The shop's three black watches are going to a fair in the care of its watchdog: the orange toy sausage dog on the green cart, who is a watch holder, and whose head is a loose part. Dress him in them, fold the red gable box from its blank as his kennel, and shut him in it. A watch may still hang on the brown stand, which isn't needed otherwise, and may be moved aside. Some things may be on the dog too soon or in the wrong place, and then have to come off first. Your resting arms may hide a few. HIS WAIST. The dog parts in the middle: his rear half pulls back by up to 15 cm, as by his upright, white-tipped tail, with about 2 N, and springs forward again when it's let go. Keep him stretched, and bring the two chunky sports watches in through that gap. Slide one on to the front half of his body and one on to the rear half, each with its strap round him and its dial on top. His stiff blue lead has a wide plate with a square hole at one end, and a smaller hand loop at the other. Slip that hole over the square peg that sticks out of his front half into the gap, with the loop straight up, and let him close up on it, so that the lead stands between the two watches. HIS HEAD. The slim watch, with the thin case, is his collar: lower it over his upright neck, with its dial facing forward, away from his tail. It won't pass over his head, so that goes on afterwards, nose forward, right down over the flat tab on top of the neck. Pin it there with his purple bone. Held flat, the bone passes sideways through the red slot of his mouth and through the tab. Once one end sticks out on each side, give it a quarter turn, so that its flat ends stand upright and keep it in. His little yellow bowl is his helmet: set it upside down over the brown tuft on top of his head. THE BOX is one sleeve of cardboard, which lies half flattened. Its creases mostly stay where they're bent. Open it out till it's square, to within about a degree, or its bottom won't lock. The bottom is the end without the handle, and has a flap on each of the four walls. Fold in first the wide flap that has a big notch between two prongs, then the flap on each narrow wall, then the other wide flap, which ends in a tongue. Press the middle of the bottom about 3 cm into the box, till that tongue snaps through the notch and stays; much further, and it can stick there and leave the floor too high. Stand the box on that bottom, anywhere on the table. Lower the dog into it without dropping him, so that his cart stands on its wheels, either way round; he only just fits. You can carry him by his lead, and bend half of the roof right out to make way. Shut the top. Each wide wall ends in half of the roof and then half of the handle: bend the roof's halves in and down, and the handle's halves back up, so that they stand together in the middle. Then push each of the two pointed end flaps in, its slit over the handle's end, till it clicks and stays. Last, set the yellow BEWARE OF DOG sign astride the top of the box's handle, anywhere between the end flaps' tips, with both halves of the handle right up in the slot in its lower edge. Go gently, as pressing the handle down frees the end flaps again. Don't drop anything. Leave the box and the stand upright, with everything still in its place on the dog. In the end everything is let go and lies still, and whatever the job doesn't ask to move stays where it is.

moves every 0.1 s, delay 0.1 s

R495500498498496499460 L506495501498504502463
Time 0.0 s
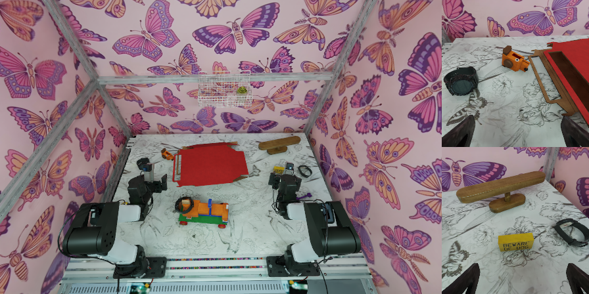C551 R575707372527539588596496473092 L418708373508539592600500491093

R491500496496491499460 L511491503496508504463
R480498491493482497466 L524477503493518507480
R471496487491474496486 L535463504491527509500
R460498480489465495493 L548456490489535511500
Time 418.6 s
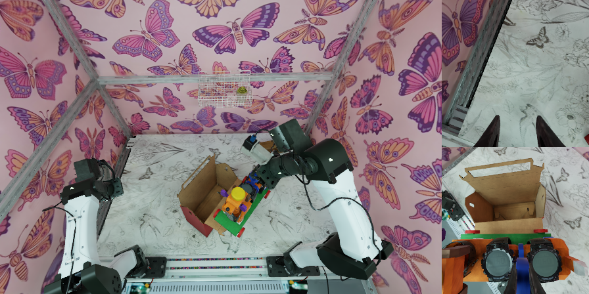C551 R521635326452582530561507579012 L391679338484587546594499534039

R483486522510501505490
R483487521510501505490
R482487521510501505490
R479487520510500505490
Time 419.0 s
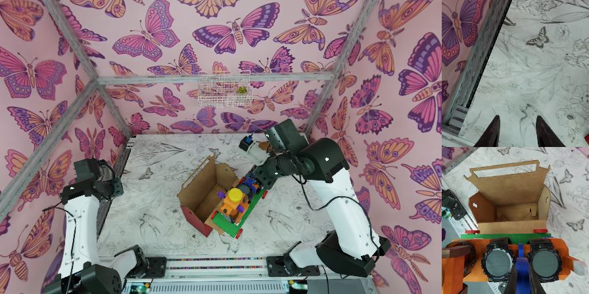C551 R519635326452583529560507580012 L391679338484587546594499534039

R478487520509500505490
R480486522509500505490
R483486523510501506490
R487487522510502505490
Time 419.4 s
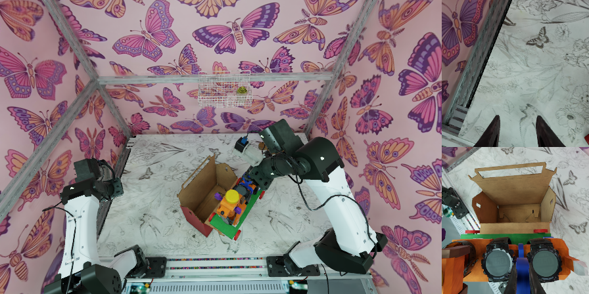C551 R517635326451583528558507581012 L391679338484587546594499534039

R488488520509502505490
R488488520509502505490
R488488520509502505490
R488488520509502505490
R488488520509502505490
R488488520509502505490
R482488524509502506490
R477488528509502506490
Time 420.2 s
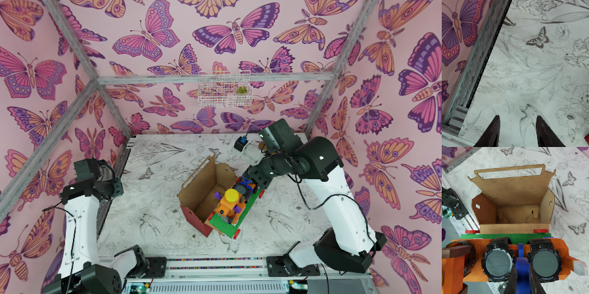C551 R516635326452583529558506581012 L391679338484587546594499534039

R471488531509502506490
R468488532509501507490
R468488531509501507490
R469487530509502507490
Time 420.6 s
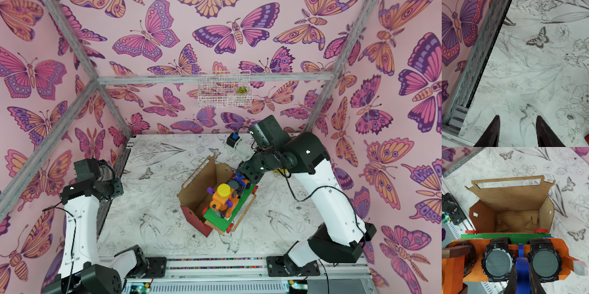C551 R509635332451582529558506581012 L391679338484587546594499534039

R469486530509502507490
R470485529510502508490
R476485525509502507490
R479485523509502507490
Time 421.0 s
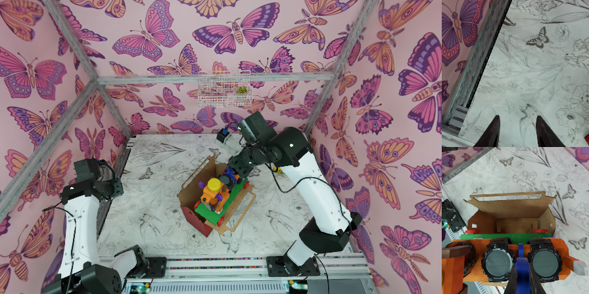C551 R503636337450581530558505582012 L391679338484587546594499534039

R480484522509502507490
R481485521509501507490
R481485520509501507490
R484484518509501507490
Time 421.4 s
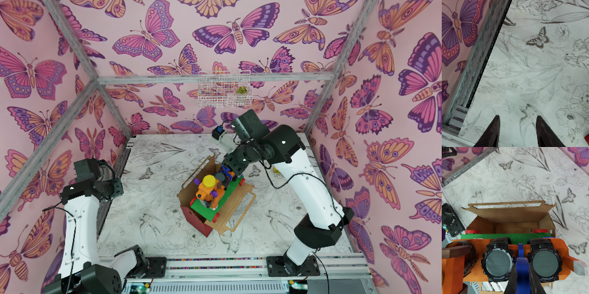C551 R500637340450581530558505581012 L391679338484587546594499534039

R484483518509501507490
R484483518509501507490
R483483519509502507490
R484485518508502507490
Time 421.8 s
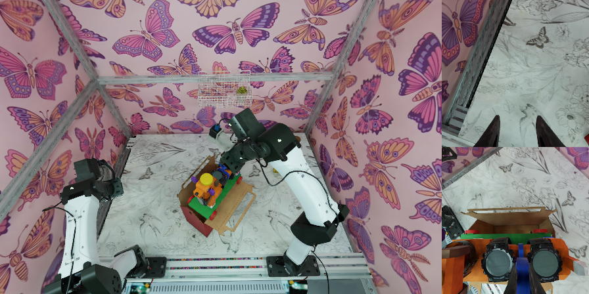C551 R497636341449581531558505582012 L391679338484587546594499534039

R486485517508502507490
R488484515508501507490
R490483514509501507490
R490482513509501507490
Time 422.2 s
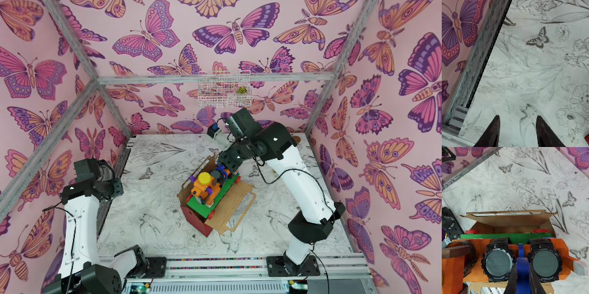C551 R496637342450581531558505581012 L391679338484587546594499534039

R490483513509501507490
R491483513509501507490
R491483513509501507490
R491483513509501507490
R491483512508501506490
R491483512508501506490
R491484512508501506490
R492486511507501506490
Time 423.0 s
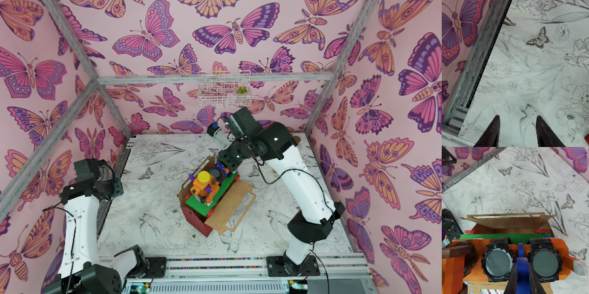C551 R496636343449580532558505581012 L391679338484587546594499534039

R492488511507501505490
R492488511507501505490
R491488511506501505490
R490490510506500504490
R489490510506499504490
R490490509505500504490
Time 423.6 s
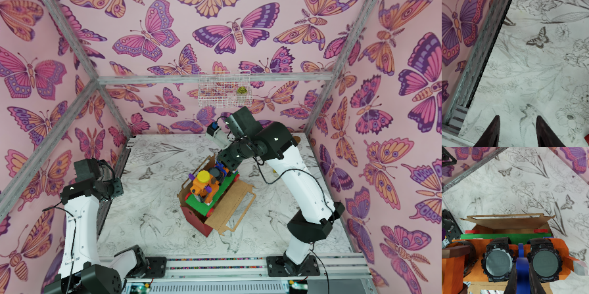C551 R495636343449580532558504581012 L391679338484587546594499534039

R491489509506500504490
R493489508506500504490
R494489508505500504490
R494489508505500504490
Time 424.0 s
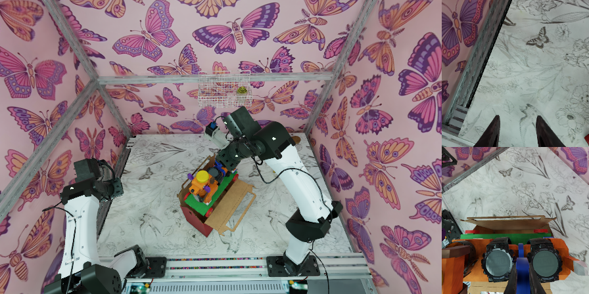C551 R495636343449580532558504582012 L391679338484587546594499534039

R494489508505500504490
R495490508505500504490
R495491508505500503490
R495492507505500503490
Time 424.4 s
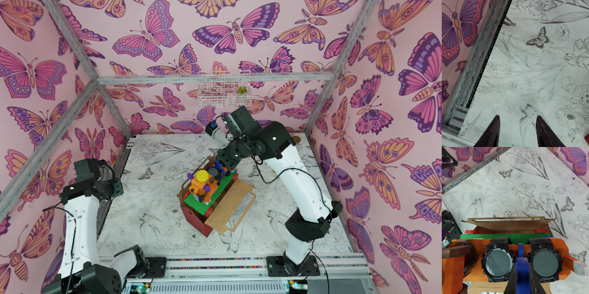C551 R495635343448579533558504582012 L391679338484587546594499534039

R495492507505500503490
R495492507505500503490
R495492507505500503490
R495493507505500503490
R495494507505500503490
R496495507505500503490
R496495507505500503490
R496494506505500503490
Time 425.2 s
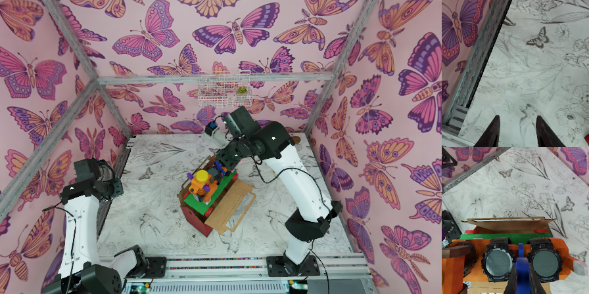C551 R494637344449580532558504582012 L391679338484587546594499534039

R497490506506500504490
R497489506506500504490
R497489505506500504490
R497489505506500504490
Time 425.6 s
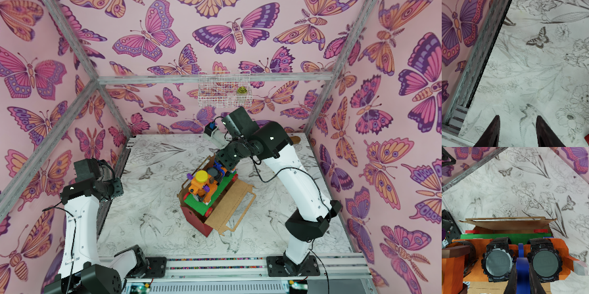C551 R494637344449580532558504582012 L391679338484587546594499534039

R497489505506500504490
R497489505506500504490
R497489505506500504490
R496492506506500503490
R495495506506500503490
R495496505505500502490
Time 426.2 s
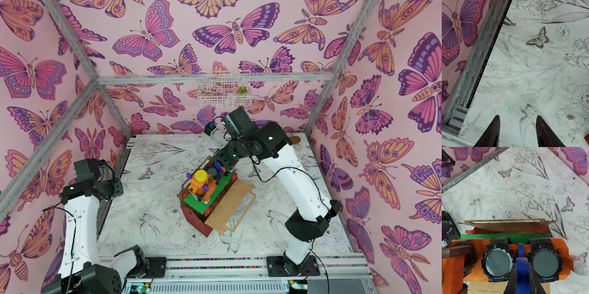C551 R493638345449579533558504581012 L391679338484587546594499534039

R496497503505500502490
R497495502505500502490
R496496503505500502490
R497496503504501502490
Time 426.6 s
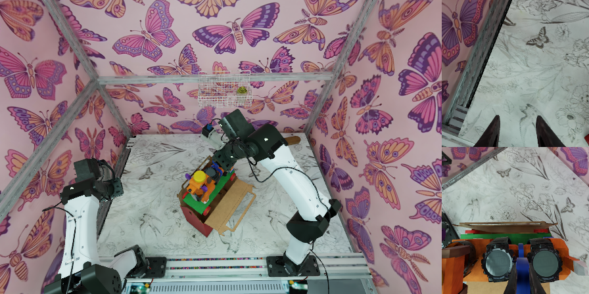C551 R492640346450580533558502582012 L391679338484587546594499534039

R497494503505501503490
R499491502505501503490
R500489501505500503490
R501486500504500504490
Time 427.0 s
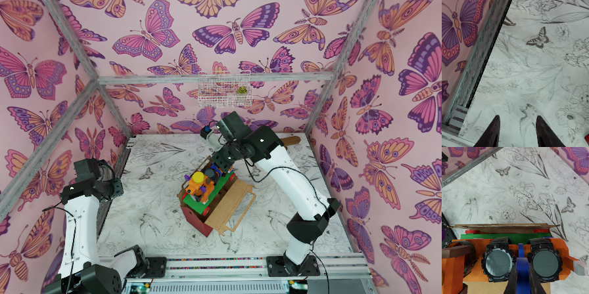C551 R491642347450580533558502582012 L391679338484587546594499534039

R501486500504500504490
R502487500504500503490
R502487500504500503490
R502487500504500503490
R502487500504501503490
R502491499503501503490
R503495498502500503490
R503500497
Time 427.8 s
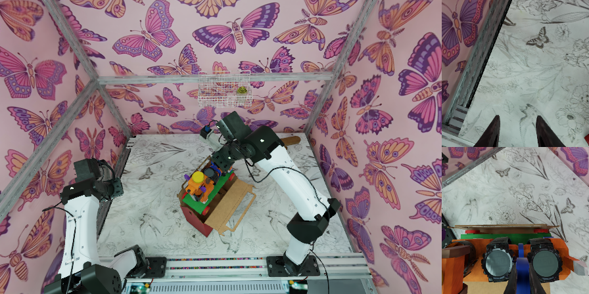C551 R491642346450579534558501582012 L391679338484587546594499534039

R503505497501500501490
R502507498500500501490
R501506499500500501490
R500507500
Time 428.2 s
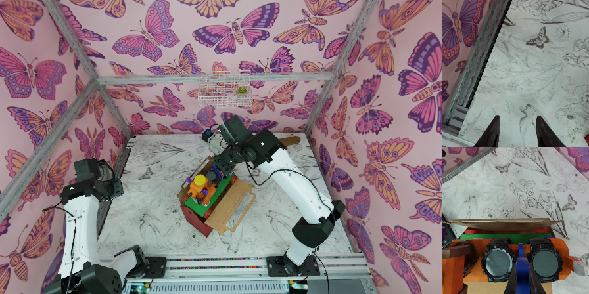C551 R492646345451581533558502582012 L391679338484587546594499534039

R501507500
R501509499
R500509499
R500510500
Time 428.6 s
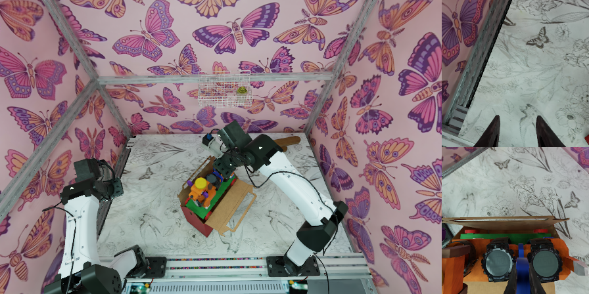C551 R492651345451581532558502582012 L391679338484587546594499534040

R499511501
R499516501
R499519501
R500521501
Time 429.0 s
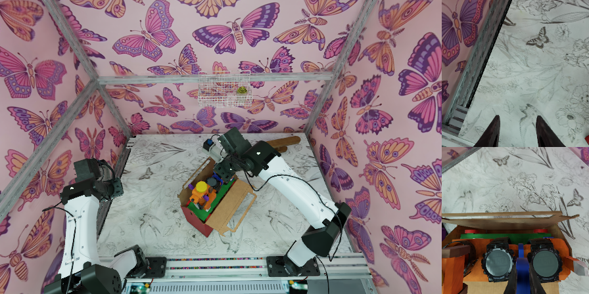C551 R492658345451581533558502582012 L391679338484587546594499534040

R500520501
R499511501502500503490
R498507502502500503490
R498504502502500503490
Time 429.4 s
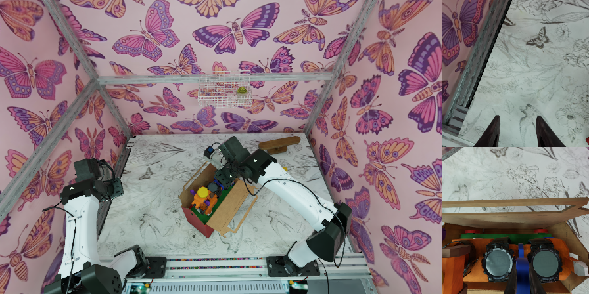C551 R493666344452582532558502582012 L391679338484587546594499534040

R498505502503500503490
R499505501502500503490
R500501501502500503490
R500499501502500503490
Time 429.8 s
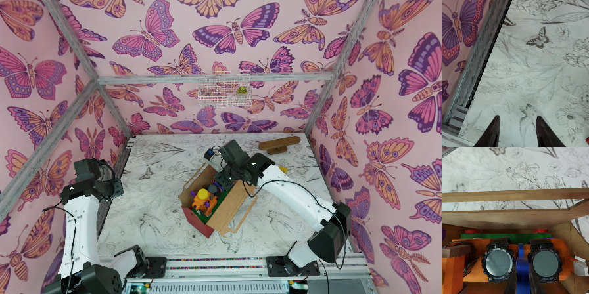C551 R492670344452582532558502582012 L391679338484587546594499534040

R499498501502500503490
R499500501502500503490
R499502501502500503490
R500501500
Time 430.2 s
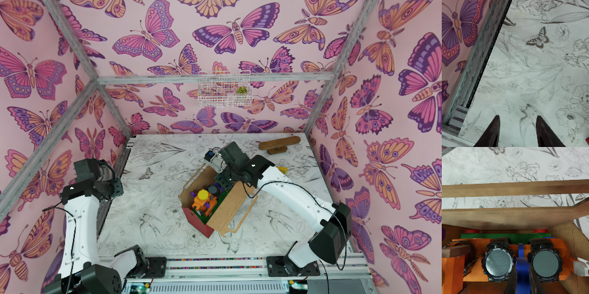C551 R492672345451581533558502582012 L391679338484587546594499534040

hold
R499494500
R499492501502500503490
R499492501502500503490
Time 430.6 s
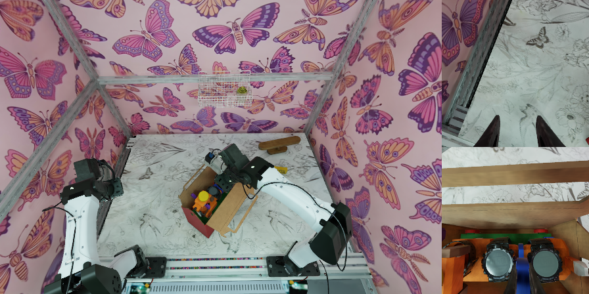C551 R492673345451581533558502582012 L391679338484587546594499534040

R500493501
R500494500
R500494500
R500494500
R502500499
R503507498
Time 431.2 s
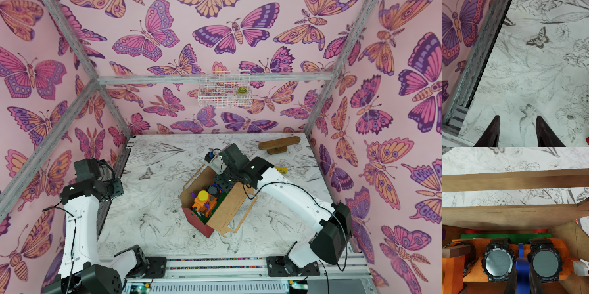C551 R492673345451581533558502582012 L391679338484587546594499534040

R504513497501499502490
R504517497
R501516499501498502490
R500515501502498502490
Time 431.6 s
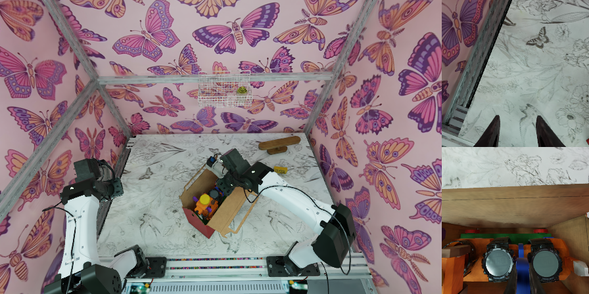C551 R494680343451581532558502582012 L391679338484587546594499534040

R497512503501498501490
R496512504
R495512505500499500490
R494515505
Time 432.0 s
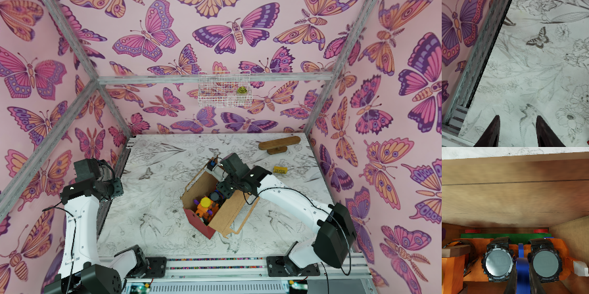C551 R493684343451581532557502582012 L391679338484587546594499534040

R495514504499499498490
R496517504498499498490
R497518504498499497490
R498518504498500497490
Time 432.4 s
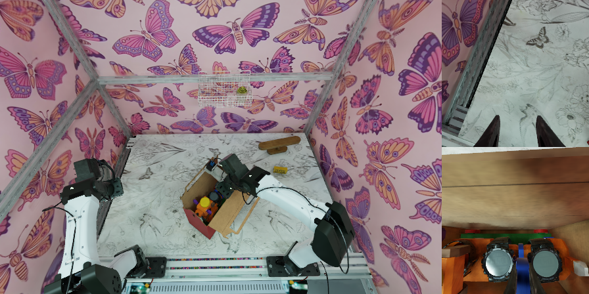C551 R493686344451581532557502582012 L391679338484587546594499534040

R497518503498499497490
R498519503498500497490
R498518503498500497490
R499516502498500497490
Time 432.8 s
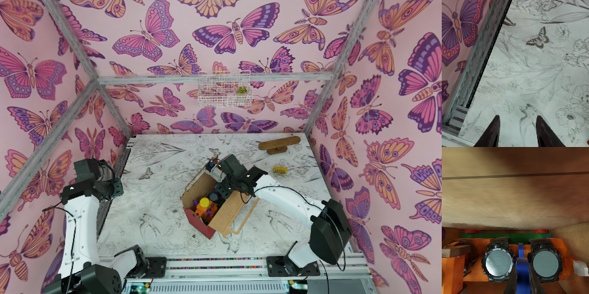C551 R492688345452582532557502582012 L391679338484587546594499534040

R500514502498500497490
R501514501498500497490
R501514501498500497490
R501514501498500497490
R501514501498500497490
R501514501498500497490
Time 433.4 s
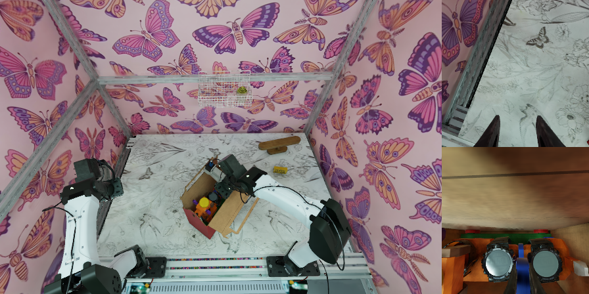C551 R492688345451581532557502582012 L391679338484587546594499534040

R501514500498500497490
R502513499497500497490
R504513498497500496490
R505513496496500496490
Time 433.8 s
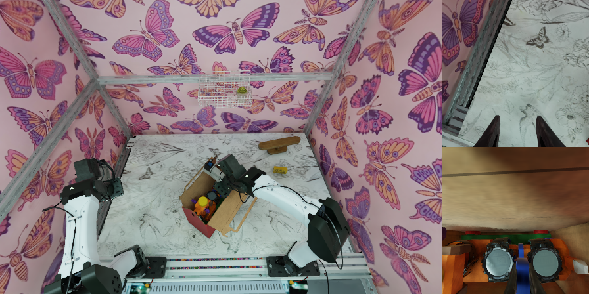C551 R491689346450580533557501582012 L391679338484587546594499534040

R505513496496500496490
R505513496496500496490
R506516495496500496490
R506518495496500496490
R506518495496500496490
R508521493495500495490
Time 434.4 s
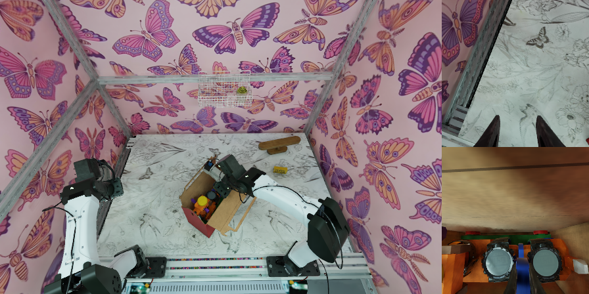C551 R490689347449579534556501583012 L391679338484587546594499534040

R509523492495500494490
R509523491494500494490
R510522490494500494490
R511522490493500493490
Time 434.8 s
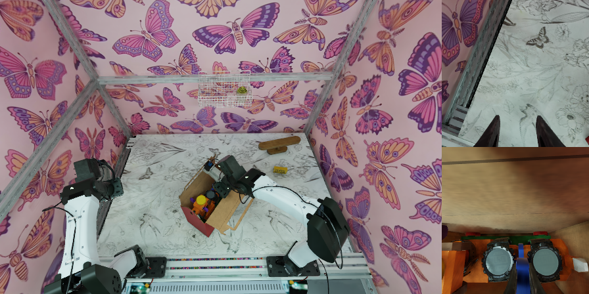C551 R489689347448578535556500583012 L391679338484587546594499534040

R511522490493500493490
R512522489493500493490
R512522489493500493490
R512522489493500493490
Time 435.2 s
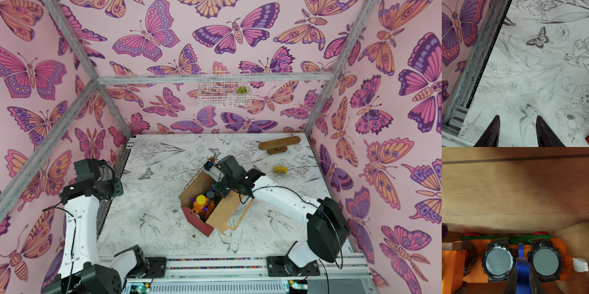C551 R489689347448578535556500583012 L391679338484587546594499534040

R512522489493500492490
R512522489492500492490
R512521489493500492490
R512521489493500492490
R511521488492500492490
R512521489492500492490
R512521489492500492490
R512521489493500492490
R511521488493500493490
R512521489492500492490
R512521489492500492490
R512521489492500492490
R512521488493500492490
R512521489493500493490
R512521489492500492490
R512521489492500492490
R511521488492500492490
R511521488492500492490
R512521489492500492490
R512521489493500492519
R512521489493500492519
R512521488492500492515
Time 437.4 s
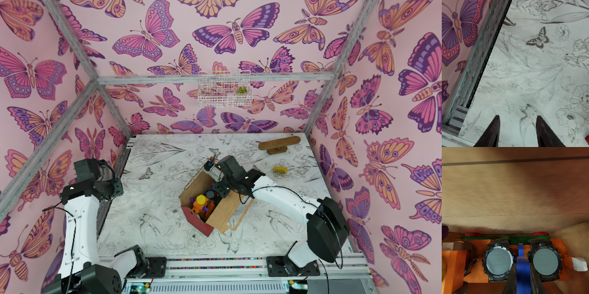C551 R489689348447577536556500583029 L391679338484587546594499534040

R514523487491500491500
R515524487491500491500
R514524486491500491500
R514524486491500491500
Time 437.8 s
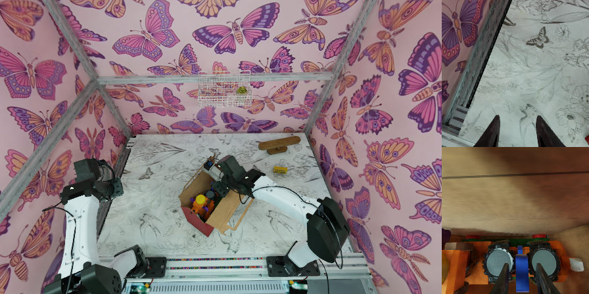C551 R489689348447576537556500583029 L391679338484587546594499534040

R514524485491500491500
R517517484492500492500
R521509482493500493500
R524499480495500495500
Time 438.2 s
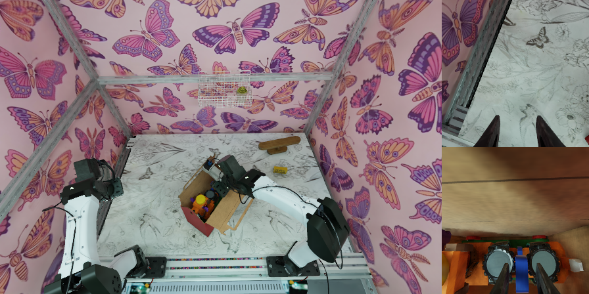C551 R489687348446575538556499583029 L391679338484587546594499534040

R527491478496500496500
R530487476495500495500
R532489476493500493500
R533489474490500490500
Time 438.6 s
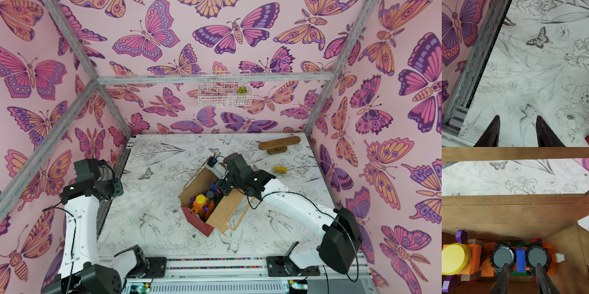C551 R492676346441569542556497583029 L391679338484587546594499534040

R532485474489500490500
R530488476489500490500
R528497476489500489500
R524512478488500488500
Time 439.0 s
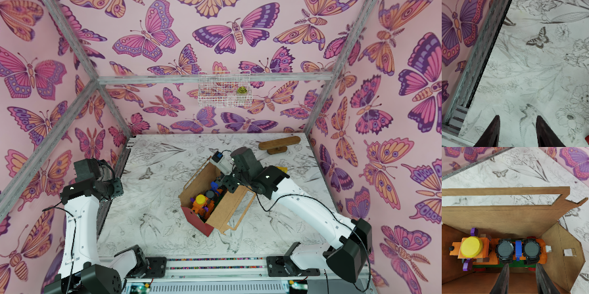C551 R496664344440568543557497582029 L391679338484587546594499534040

R520521480488500488500
R518524483488500489500
R517522484489500490500
R516521485490500490500
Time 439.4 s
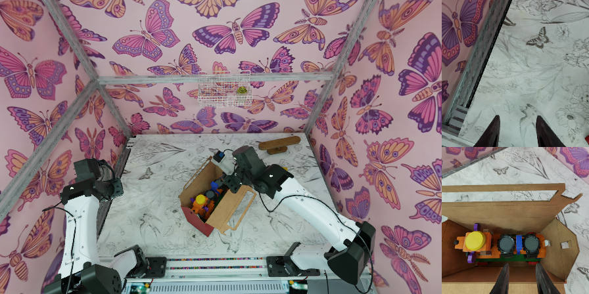C551 R497664342442570542556498583029 L391679338484587546594499534040

R515520486490500491500
R515519487491500491500
R515519487491500491500
R515519487491500491500
R515519487491500491500
R515519487490500491500
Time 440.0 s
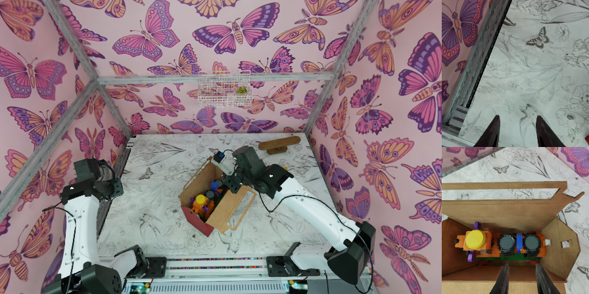C551 R498664342442571541556497583029 L391679338484587546594499534040

R514518487491500492500
R513517488491500492500
R512516488492500493500
R512516488492500493500
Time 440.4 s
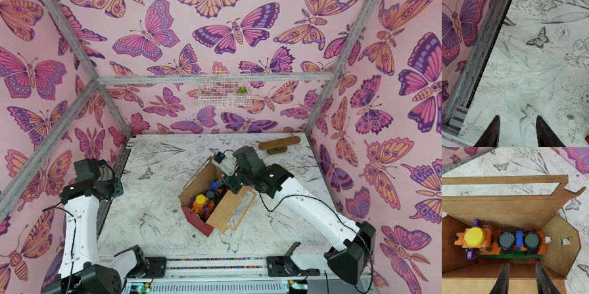C551 R498665342443572540556498583029 L391679338484587546594499534040

R511516488492500493500
R511516488492500493500
R512516488492500493500
R511516488492500493500
R512516488492500493500
R512516489492501493500
R512516489492501493500
R512516489492501493500
R512516489492500493500
R512516489492501493500
R511515489493500493500
R510514489493500493500
R510514490493500494500
